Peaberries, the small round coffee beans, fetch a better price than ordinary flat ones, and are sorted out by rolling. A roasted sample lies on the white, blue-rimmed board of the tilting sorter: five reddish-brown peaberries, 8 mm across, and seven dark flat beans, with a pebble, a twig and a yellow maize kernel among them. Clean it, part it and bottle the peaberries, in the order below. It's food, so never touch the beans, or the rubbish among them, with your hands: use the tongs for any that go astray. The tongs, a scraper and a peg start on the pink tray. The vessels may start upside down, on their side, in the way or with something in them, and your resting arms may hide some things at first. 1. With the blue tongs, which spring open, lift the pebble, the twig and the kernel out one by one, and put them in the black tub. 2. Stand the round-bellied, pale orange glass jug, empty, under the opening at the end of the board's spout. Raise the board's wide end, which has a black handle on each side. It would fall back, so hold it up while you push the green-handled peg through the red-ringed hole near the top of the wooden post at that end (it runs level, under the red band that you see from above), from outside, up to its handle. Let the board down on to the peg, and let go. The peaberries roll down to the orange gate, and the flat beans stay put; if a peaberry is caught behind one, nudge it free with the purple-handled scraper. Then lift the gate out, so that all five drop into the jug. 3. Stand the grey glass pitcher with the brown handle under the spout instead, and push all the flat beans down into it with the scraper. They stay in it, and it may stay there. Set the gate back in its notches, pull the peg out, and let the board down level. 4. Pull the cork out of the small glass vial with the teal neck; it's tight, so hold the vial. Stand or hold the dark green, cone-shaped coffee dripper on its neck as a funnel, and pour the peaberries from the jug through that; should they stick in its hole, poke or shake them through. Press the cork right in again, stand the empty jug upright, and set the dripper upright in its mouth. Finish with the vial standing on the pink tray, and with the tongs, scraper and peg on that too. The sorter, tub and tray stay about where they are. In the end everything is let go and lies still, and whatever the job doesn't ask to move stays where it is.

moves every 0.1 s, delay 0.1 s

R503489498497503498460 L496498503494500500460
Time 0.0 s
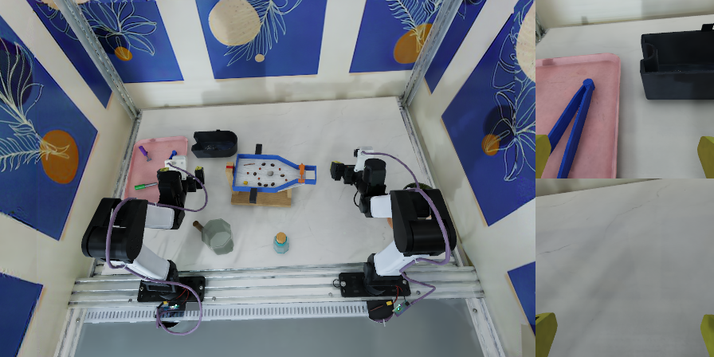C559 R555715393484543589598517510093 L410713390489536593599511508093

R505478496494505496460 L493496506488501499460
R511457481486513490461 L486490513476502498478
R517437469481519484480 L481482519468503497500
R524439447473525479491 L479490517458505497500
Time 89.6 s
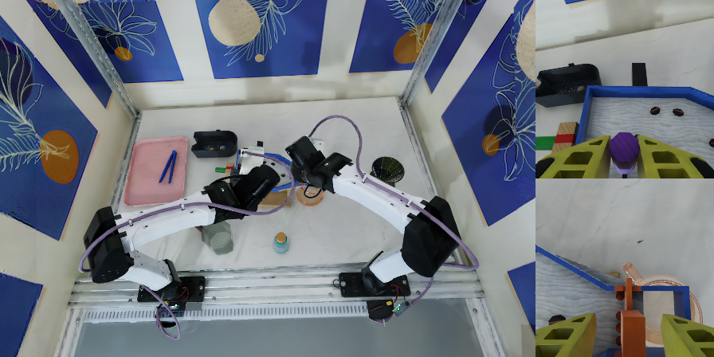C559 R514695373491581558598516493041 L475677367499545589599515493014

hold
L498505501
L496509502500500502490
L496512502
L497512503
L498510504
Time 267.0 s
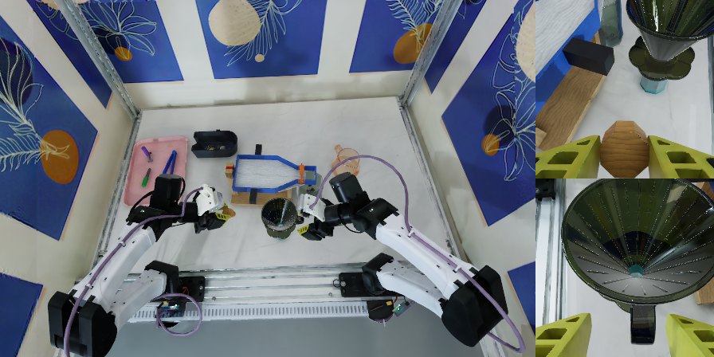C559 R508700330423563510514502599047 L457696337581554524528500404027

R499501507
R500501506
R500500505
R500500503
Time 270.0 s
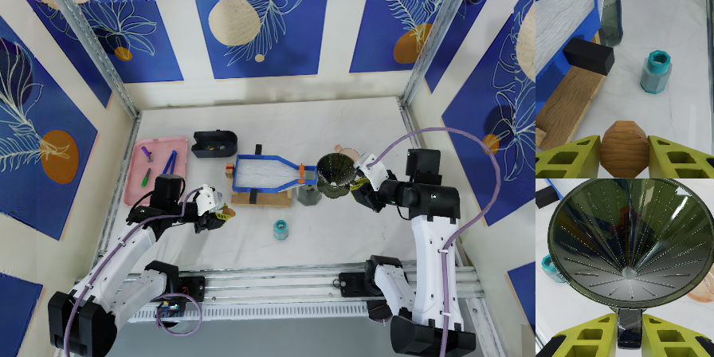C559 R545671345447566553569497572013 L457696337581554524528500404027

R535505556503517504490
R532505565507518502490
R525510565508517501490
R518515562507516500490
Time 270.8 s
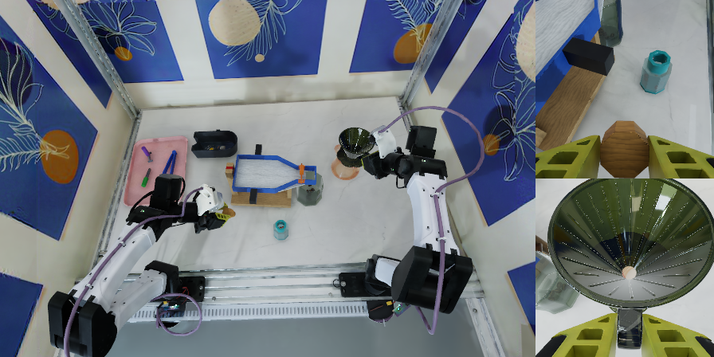C559 R560685376463567564588503547013 L457696337581554524528500404027

R504516521507505499490
R502515515506503499490
R501512511506501499490
R500510509505500499490
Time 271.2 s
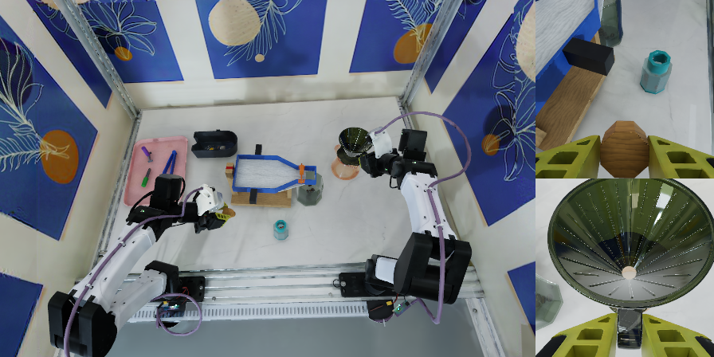C559 R561692381467566567591502542013 L457696337581554524528500404027

R499508508505500499490
R499507507505499500490
R499508507504499500490
R499508506504499500490
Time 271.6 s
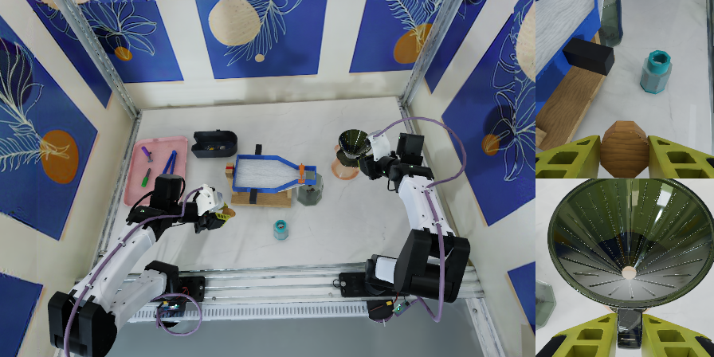C559 R561696382468566568591501542013 L457696337581554524528500404027

R499508506504499500490
R499507505504499500490
R499504505503499500490
R498502504503499500490
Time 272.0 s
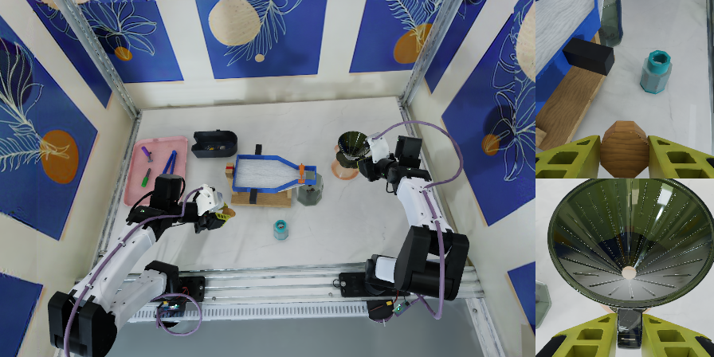C559 R561698382468565569591501542013 L457696337581554524528500404027

R498501503
R498502503
R498501503
R498501503
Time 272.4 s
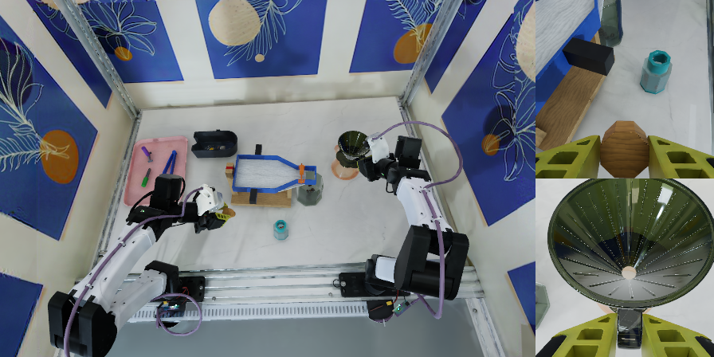C559 R561698382468565569591500542013 L457696337581554524528500404027

R498501502
R498501501
R498500501
hold
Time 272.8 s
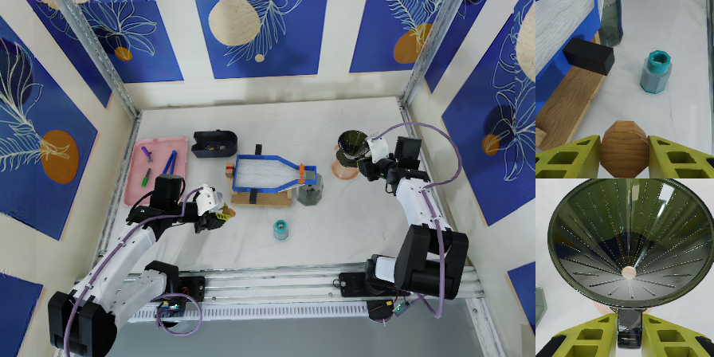C559 R561699383468564570591499542013 L457696337581554524528500404027

hold
hold
hold
R499500499500499500540
R499500499500499500540
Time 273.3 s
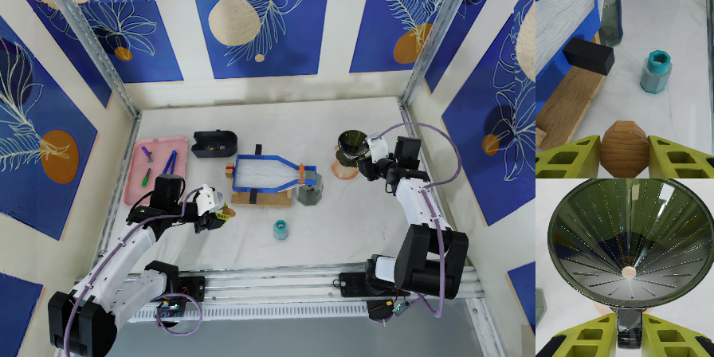C559 R561699383468563570591499542019 L457696337581554524528500404027

R499500499500499500540
R499500499499500500529
R499500499499500500522
R499500499499500500508
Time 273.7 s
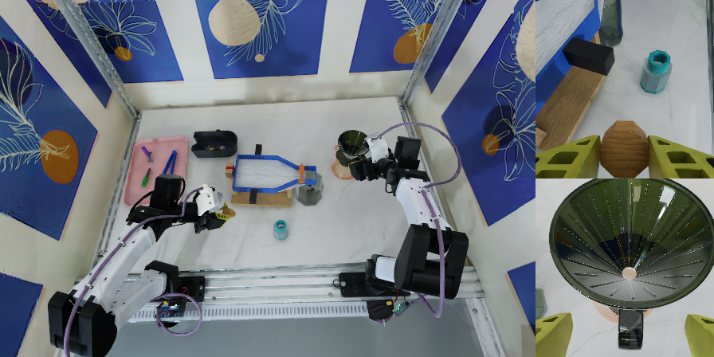C559 R561699383468563570591499542076 L457696337581554524528500404027

hold
hold
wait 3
R504495493
R507488487
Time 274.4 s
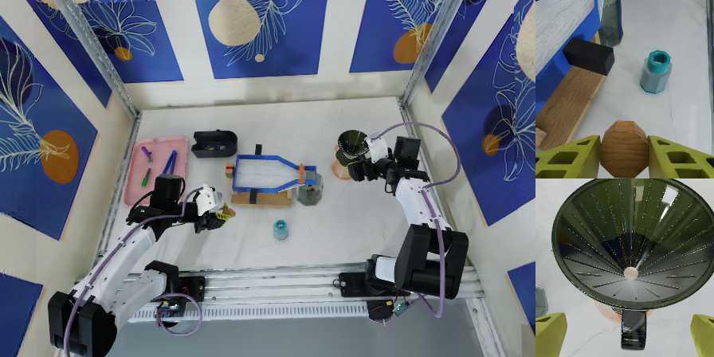C559 R561699383467564570590500543080 L457696337581554524528500404027

R507479475501498500500
R507467466504495500500
R493463449507485501500
R479466434507475502500
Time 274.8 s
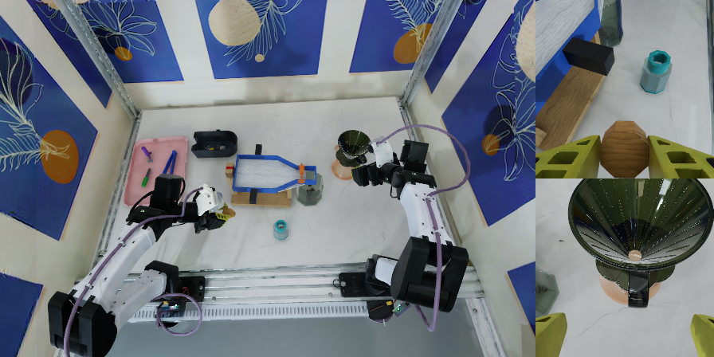C559 R563695376466564569590501543080 L457696337581554524528500404027

R457485428506463504500
R442502427505455506500
R433515431505451508500
R431524431504450510500
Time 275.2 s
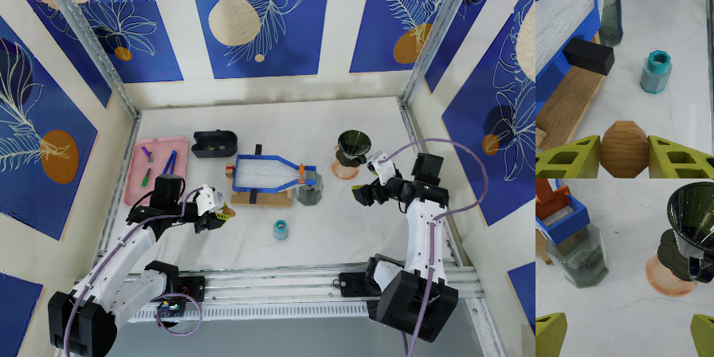C559 R553690357445559559572499569080 L457696337581554524528500404027

R434530441505455512500
R439530453506461514500
R446533467505468515500
R451533479507473516500
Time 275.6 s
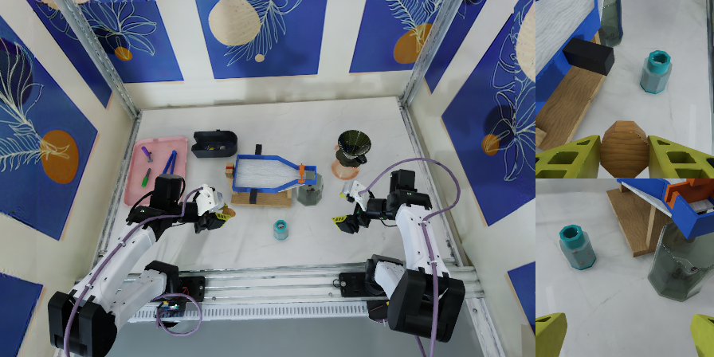C559 R534701340419552527534504594080 L457696337581554524528500404027

R457529489509478516500
R461526495509481515500
R468519502509487514500
R472515505508491513500
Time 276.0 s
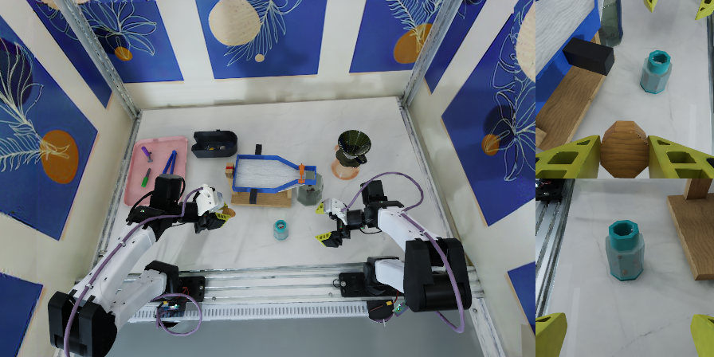C559 R520714334409542504507506600080 L457696337581554524528500404027

R477511506507495511500
R479508505505496510500
R487501505504498508500
R493497504503500507500
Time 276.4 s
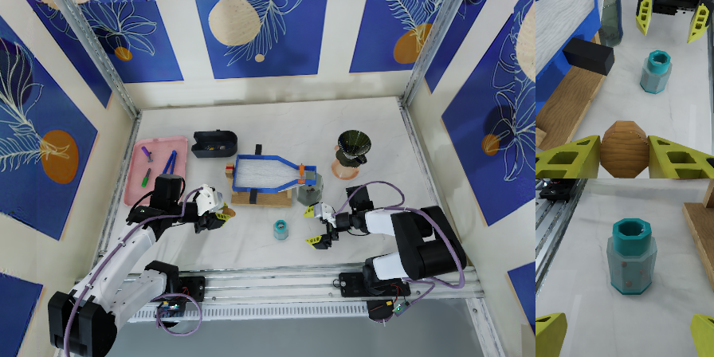C559 R513721334407536499500502600080 L457696337581554524528500404027

R497494502503500505500
R499496497500499504500
R500499494498499503500
R500499493498499503500
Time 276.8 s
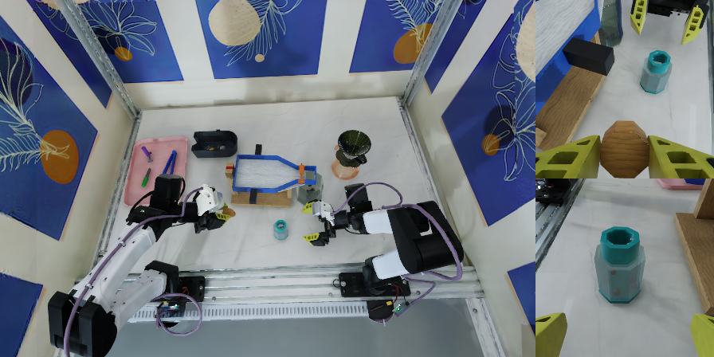C559 R512720337405533501500498600080 L457696337581554524528500404027

R500500494498499502500
R500501496
hold
hold
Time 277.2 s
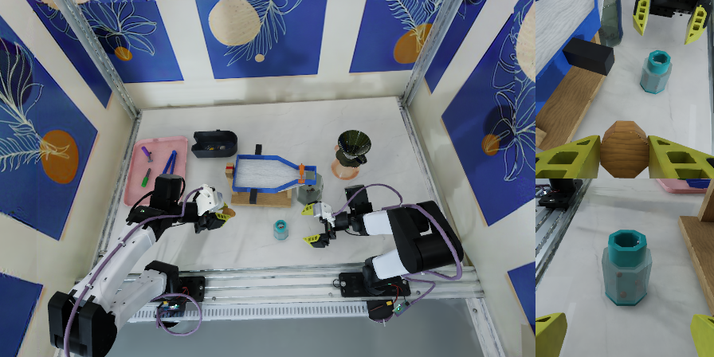C559 R511720335405531500499499600080 L457696337581554524528500404027

hold
hold
R494504499 L509497499499502504490
R488507499500500501500 L518494497498504508490
R483509500500501502500 L537486495496507517490
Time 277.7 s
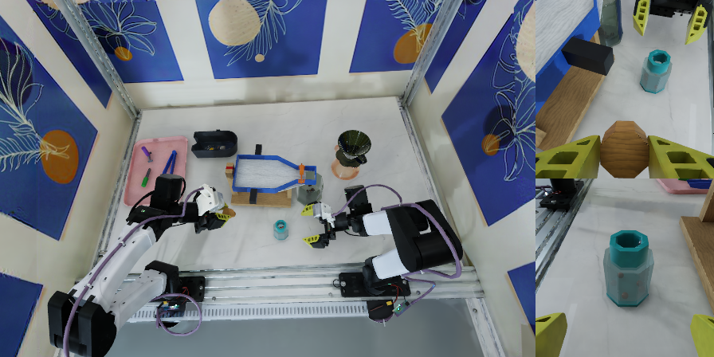C559 R511720334405530498498500600080 L459696337580555522526500403027

R481508506502502502500 L548480495495508524490
R481503513505504502500 L552484498495506529490
R481499517508505502500 L547496500495503533490
R482497518508506503500 L536513503496500533490
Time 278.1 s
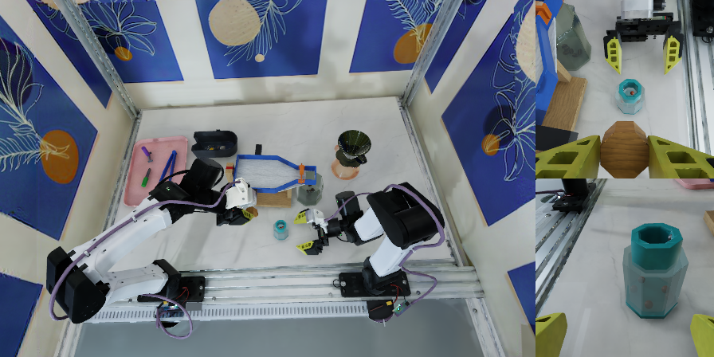C559 R505725330404527493494507600080 L479687334571570507508502400027

R482498517508506503500 L527522503497499531490
R482498516507506502500 L519526504498499528490
R483496516507507502500 L518525504499500525490
R483494517507507502500 L513525503500500520490
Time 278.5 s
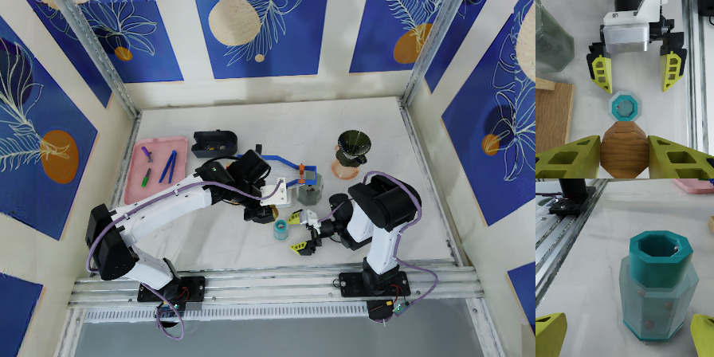C559 R500726330403525492493506600080 L492692334550587501502500400027

R484496517506507501500 L506526502500499516490
R484496517506507501500 L498526501500498511490
R484496518506507501500 L496523502501498508490
R488496519506507501500 L497516502501498505490
